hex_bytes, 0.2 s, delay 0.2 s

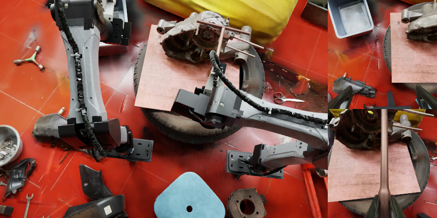R 147 630 305, 17 67 72, 97 1 -24, 18. L -155 532 444, 7 87 49, 99 0 -14, 93. Camera 1066, 0 93 36, 100 0 0

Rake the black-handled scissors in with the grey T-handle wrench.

74B8028DD7DC7F87F5F2B800800800800800800000
